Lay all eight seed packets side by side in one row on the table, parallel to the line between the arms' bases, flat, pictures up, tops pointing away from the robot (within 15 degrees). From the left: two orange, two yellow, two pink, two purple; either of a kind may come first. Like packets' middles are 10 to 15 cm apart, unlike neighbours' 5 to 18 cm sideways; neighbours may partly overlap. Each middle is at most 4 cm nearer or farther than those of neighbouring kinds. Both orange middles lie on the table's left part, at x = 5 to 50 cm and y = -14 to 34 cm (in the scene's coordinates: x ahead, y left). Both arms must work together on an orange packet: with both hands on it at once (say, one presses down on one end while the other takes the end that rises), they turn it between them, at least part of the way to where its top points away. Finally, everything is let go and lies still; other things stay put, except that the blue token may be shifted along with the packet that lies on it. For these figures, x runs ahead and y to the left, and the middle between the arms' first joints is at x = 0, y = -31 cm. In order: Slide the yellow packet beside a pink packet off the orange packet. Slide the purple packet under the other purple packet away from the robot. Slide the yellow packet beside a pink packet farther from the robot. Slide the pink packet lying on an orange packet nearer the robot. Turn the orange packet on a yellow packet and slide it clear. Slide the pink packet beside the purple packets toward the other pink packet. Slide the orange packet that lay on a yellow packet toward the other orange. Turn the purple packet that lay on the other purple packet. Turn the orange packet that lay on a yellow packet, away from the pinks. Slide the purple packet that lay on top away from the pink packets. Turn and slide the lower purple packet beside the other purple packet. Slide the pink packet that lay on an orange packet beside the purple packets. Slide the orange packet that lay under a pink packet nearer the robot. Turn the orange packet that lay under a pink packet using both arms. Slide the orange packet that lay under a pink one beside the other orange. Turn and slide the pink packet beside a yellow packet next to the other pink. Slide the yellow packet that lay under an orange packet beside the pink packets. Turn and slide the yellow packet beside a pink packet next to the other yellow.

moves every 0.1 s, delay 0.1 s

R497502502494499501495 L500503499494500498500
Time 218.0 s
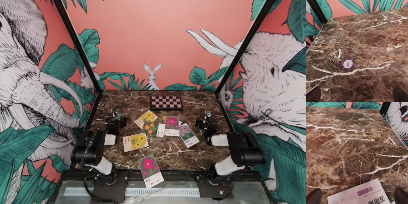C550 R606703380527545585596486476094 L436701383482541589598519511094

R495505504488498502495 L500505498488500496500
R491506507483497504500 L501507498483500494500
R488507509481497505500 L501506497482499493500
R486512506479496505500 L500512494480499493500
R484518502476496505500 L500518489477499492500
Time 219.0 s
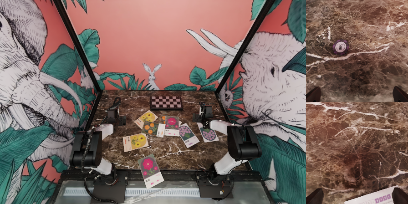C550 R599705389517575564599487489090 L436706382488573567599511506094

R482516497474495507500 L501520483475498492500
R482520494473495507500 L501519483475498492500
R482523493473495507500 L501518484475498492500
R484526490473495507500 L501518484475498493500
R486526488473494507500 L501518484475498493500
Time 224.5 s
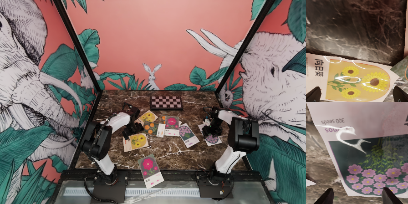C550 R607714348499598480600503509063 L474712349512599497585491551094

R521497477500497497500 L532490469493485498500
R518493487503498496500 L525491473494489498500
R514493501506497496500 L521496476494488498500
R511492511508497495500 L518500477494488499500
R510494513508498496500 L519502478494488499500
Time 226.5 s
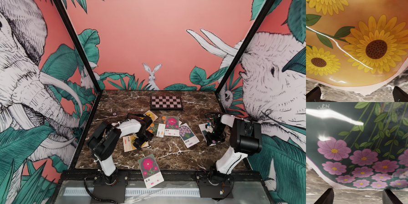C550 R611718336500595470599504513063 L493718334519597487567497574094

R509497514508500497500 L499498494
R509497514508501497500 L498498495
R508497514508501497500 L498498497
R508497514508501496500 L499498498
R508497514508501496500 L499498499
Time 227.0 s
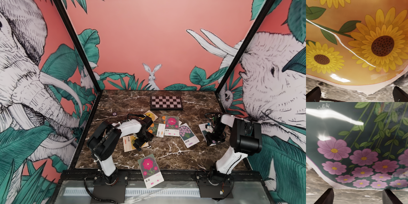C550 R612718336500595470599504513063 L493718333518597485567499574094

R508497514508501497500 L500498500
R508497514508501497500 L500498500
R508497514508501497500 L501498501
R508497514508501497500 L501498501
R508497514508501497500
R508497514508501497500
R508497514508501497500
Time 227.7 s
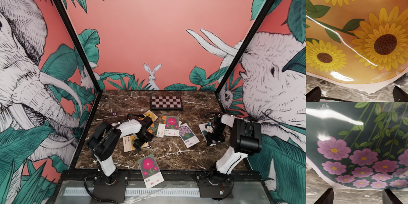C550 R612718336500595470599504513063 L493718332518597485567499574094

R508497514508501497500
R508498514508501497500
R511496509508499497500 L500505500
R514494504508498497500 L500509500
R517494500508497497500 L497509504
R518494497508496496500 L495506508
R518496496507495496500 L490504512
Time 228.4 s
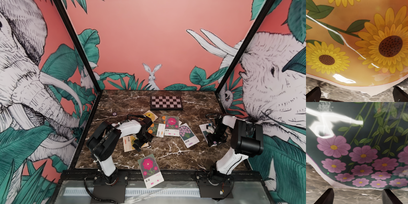C550 R614718333500596471599504515063 L492719332517597485567500574094

R517497497507495496500 L486504514
R514496503508496497500 L480504514
R511496507507497497500 L477504511
R509500509507498497500 L472504508
R508505510507499497500 L469504506500503501500
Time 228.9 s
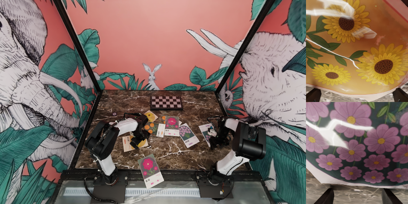C550 R616718330502596471598504519062 L487719337519597486565498576094

R507505515507499497500 L472504503500503502500
R506504520507499497500 L475503502500503502500
R506504526507496497500 L484502502500504502500
R506503532507493498500 L489501501500504501500
R506503541509488498500 L495500499500503502500
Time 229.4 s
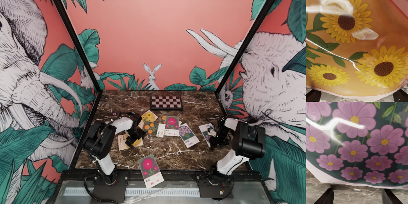C550 R616718330503595468598504521062 L479719338519597485565499576094

R506503549511484499500 L499499497
R505503562514480499500 L499485498
R503503575518477500500 L498472499
R500504583520474501500 L498474501
R496504585521473502500 L498483503
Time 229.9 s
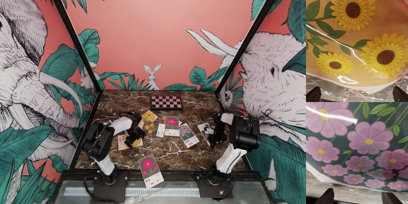C550 R617718336509592461592507539062 L479715337519597485566499575094

R490504583520475503500 L497495500
R500500500500500500500 L500500500500500500500
R500500500500500500500 L500500500500500500500
R500501491502505500500
R501501495503503501500
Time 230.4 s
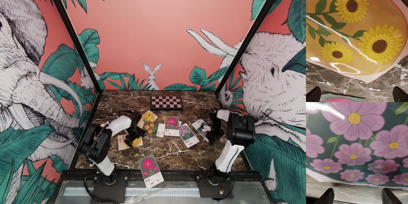C550 R617718341517590460586507551062 L479712337519597485567499575094

R503501494504504502500
R502501495505504502500
R500495500505504503500
R499489505506503503500
R498480507506502503500
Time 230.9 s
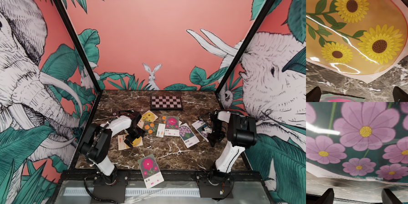C550 R618718337517589458586507550062 L479712337519597485567499575094

R498471506506502503500
R499472507506502502500
R501473510507501501500
R503477512507501499500
R503479511507501499500
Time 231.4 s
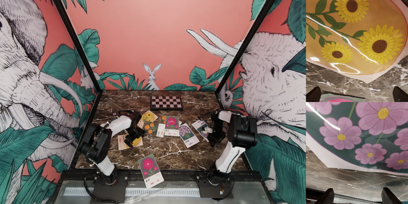C550 R617716336513589457587511548062 L479712337519597485567499575094

R503480511507501499500
R504481511508501499500
R504483511507501498500
R502488507505500499500
R501495503
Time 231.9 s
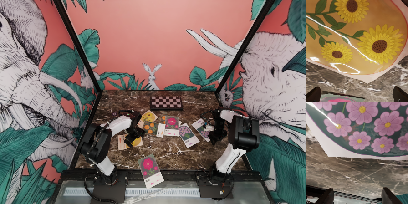C550 R617711338513591461587508548062 L479712337519597485567499575094

hold
hold
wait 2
R502506505507500501500 L496500496500507501500
R504511511513499502500 L492501492501514501500
R506519516519499503500 L487503488501520502500
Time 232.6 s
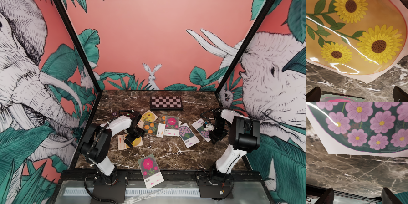C550 R618711339513592464587507549062 L479712337519597485568498574094

R507524522523498504500 L484505483501524502500
R505520521518498503500 L482507482500526503500
R503513520513498501500 L481508482499527503500
R501511518509498500500 L482508483499527503500
R501514512506499500500 L481508483499527502500
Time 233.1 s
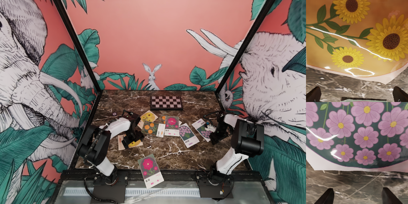C550 R620716341509597479587503550062 L474714332514598483584498554094

R497513511504499500500 L481509483499527502500
R495510513503498500500 L481511483498528502500
R493509517502497500500 L486508488498521502500
R491508520501495500500 L490505493499514501500
R489507526502495500500 L494507497500508501500
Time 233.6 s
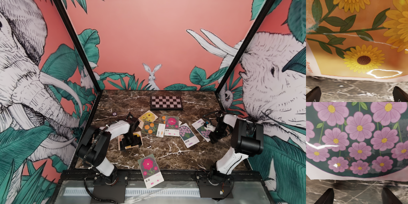C550 R619718344510598482586501551062 L470717327507597479596499529094

R488506528502495500500 L495511497499505501500
R484506530502497500500 L495510502499502501500
R480506530501497500500 L494507508499500501500
R479506530500497501500 L494505512499495502500
R481506528499496501500 L495503516499490502500
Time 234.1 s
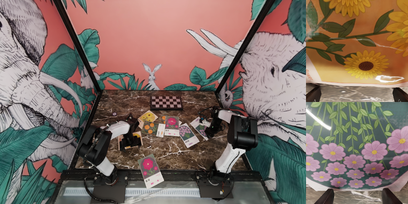C550 R614718355511598486581499558062 L468719327506597478597499526094

R485507523499496501500 L498501520500484502500
R488507517498497500500 L498502520499479501500
R491507509 L498502519499478500500
R494507505 L499503518499479499500
R498506499 L494502523499485499500
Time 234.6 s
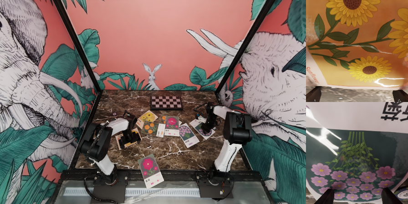C550 R610717362512598486578499563062 L467719333509598481590500544094

R501504497 L489502528500490498500
R501491498 L483502533500494499500
R500478499 L479502534
R489470507503505500500 L480503531
R478465516508509500500 L480503526497503499500
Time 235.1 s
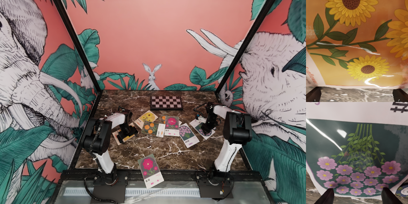C550 R610714362511598484578501562062 L462719348513598485582497557094

R472468518510512501500 L482503519496504500500
R462480519510514502500 L482503517496504500500
R459490521509516502500 L482503517496504500500
R458496524510517502500 L481503517496504501500
R457498527511518503500 L480504518496503501500
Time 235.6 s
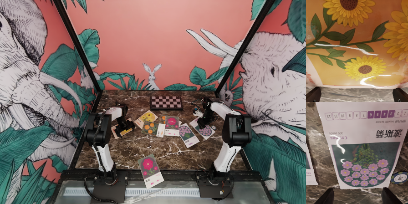C550 R597705368510599493585495552062 L456719358514598485582496557094

R457501529511519503500 L480504518496503501500
R457504532511519503500 L480504517496503501500
R456506535511519504500 L481504515496503501500
R455508535511519504500 L483505512496503501500
R456508534511519504500 L484505511496503501500
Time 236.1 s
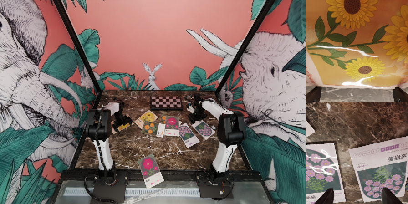C550 R583704375507600501593493537062 L451719366514598486583496556094

R455508535511519505500 L486505507495503501500
R455507535511519505500 L488505505495503500500
R455507536512519505500 L489506503495502500500
R454507535512519506500 L492506500496502500500
R454508535512519506500 L494506498496502500500
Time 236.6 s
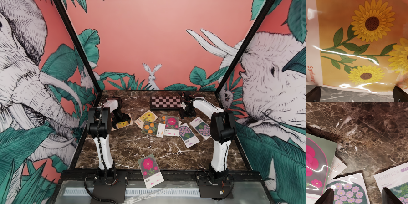C550 R567704384504599510598495519062 L447718371514598485583497555094

R454508536511519506500 L495506496496502500500
R457516534511518507500 L496505495496502500500
R463523531511517506500 L497504494496501500500
R470527526510516505500 L498504493497501501500
R474525525509514504500 L498503493497501501500
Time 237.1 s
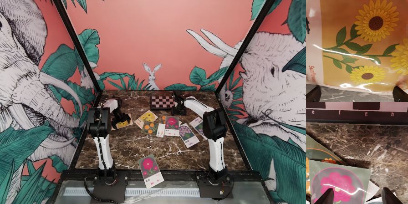C550 R552708391499598518600501499062 L447718371514598484583497555094

R480519523509511503500 L498503493497501500500
R485515520508508503500 L497498493497501500500
R489512519508507503500 L497493493497501500500
R490513517508506502500 L498490493497501500500
R492515514506505501500 L498488495
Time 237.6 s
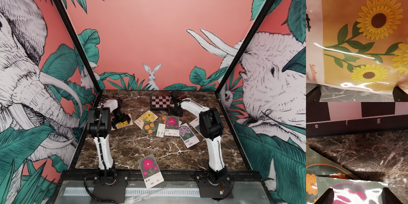C550 R548711394498598522600504491062 L447718370514598483583498555094

R493518511505504501500 L498485498
R493520508504504500500 L498483500
R493521507504504500500 L497482500
R493520508504503500500 L497484500
R493518508504503500500 L498488499
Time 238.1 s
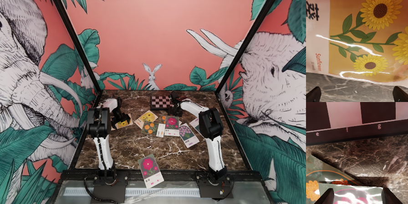C550 R547713396497597524599506487062 L447715369514597482583499555094

R494516508504502500500 L498491499
R495515507503502499500 L498493499
R495515507503502499500 L497493499
R495514507503501499500 L498493500
R495512506 L498494500
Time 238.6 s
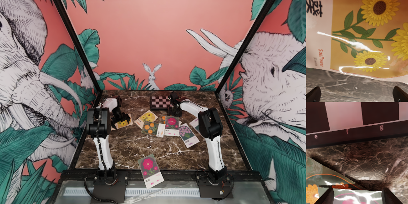C550 R547715397498597526599506486062 L447714369514597481583499555094

R497507504 L499495501
R498502504 L499498500
R499499502
R500500501
hold
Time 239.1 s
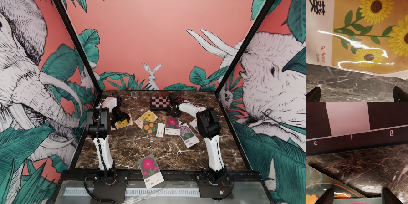C550 R546717398498596528599506486062 L447712369514597482584499555094

hold
hold
R501505498
R501510498
R500508494499500498500
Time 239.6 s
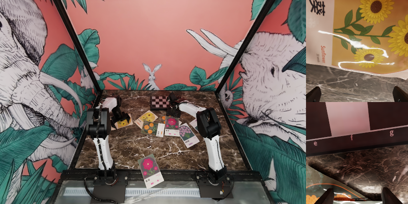C550 R546718398498596528599506486062 L447712369513597482584499554094

R499504491499500497500
R500503486498503494500
R500502481497505492500
R502502475497507494500
R503502469496509496500
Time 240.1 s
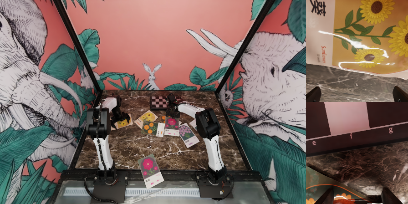C550 R545718398504595531598502482062 L447712369513597482584499554094

R503504463495507500500
R502505461494504502500
R501505461494502502500
R499504461493500501500
R498504461493499500500
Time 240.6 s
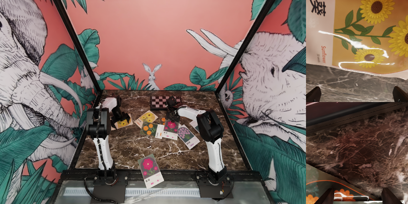C550 R545718390505594533597504474062 L447712369513597482584499554094

R497504460493498499500
R497503462492499495500
R498502465491500491500
R500501465491500490500
R501501463490500490500
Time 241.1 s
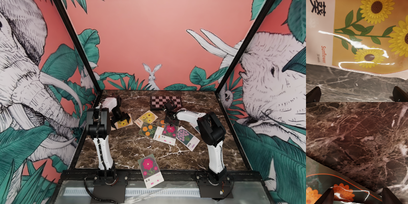C550 R542717381507594533597502475062 L447712369513597482584499554094

R503502463491499491500
R503503461491498492500
R503505458491498494500
R504506455491498496500
R506508457492497503500
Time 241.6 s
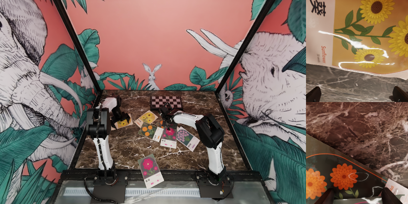C550 R539717374512594533597496474062 L447712369513597482584499554094

R506510459493496508500
R505509459493497508500
R500509458492497505500
R495509456491498503500 L510496501503508499500
R493509452491499502500 L521492502507515497500
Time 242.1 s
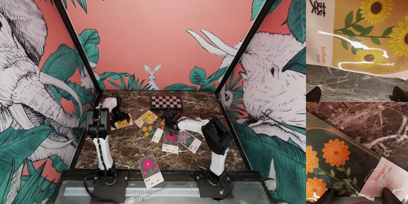C550 R540717365507593536597502477062 L447712369513597482584498554094

R495509455490500502500 L535491503509520496500
R498510460490500502500 L546490505511522496500
R500509467490501502500 L546492507510519496500
R502509473490501501500 L545495507510518496500
R503509476490500500500 L545497508510517496500
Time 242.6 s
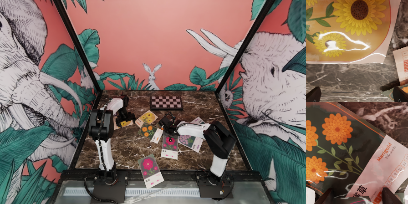C550 R538717357505593536597503478062 L459711370512598488594493534094

R503509477490500500500 L543497507509516496500
R504508480490499500500 L546496508510517496500
R504507483490499500500 L547496508510518496500
R505506484490499500500 L545496509510517496500
R505496484490499500500 L547496510511518496500
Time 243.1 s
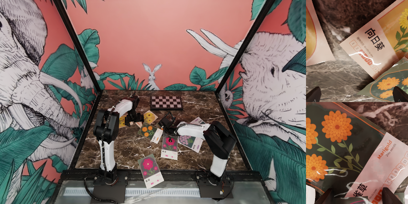C550 R537717357505593536597504477062 L476711371512599494599488510094

R505486484490499500500 L548495511511518496500
R504479484491499500500 L546495513511517497500
R517477487491495499500 L547496514511517497500
R530474493492492499500 L546500513510517498500
R539472496492489499500 L545504512509517499500
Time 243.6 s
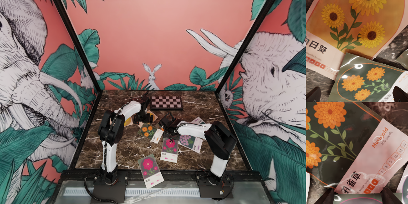C550 R540715352506596527598499479062 L491709372516599502598485490094

R547479496491487498500 L545506511509517500500
R548487491490485497500 L546505511510517500500
R548492489490483497500 L547504511510517500500
R532493490492486498500 L534503510508513500500
R531491492493485499500 L521503509507516501500
